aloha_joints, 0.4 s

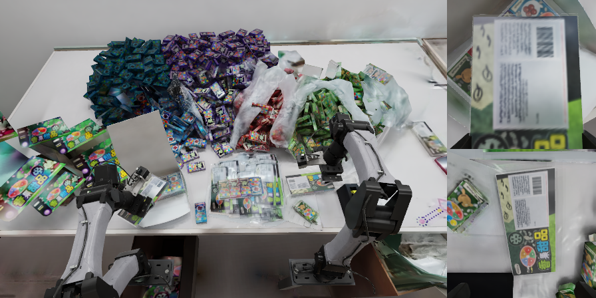R joints -8 101 89 -79 -4 -98, 318 -337 140, -1 8 -100, 100 2 -1, 92. L joints 13 60 48 -59 17 38, 218 314 128, 36 -21 -91, -46 -89 3, 83. Camera -96 4 917, 56 2 -83, 0 -100 -3
[0.221, 1.040, 0.837, -1.038, 0.305, 0.657, 0.91, -0.131, 1.758, 1.553, -1.375, -0.062, -1.717, 0.99]

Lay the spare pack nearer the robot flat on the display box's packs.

[0.210, 1.376, 1.035, -1.134, 0.528, 1.399, 0.87, -0.131, 1.758, 1.553, -1.375, -0.062, -1.717, 1.00]
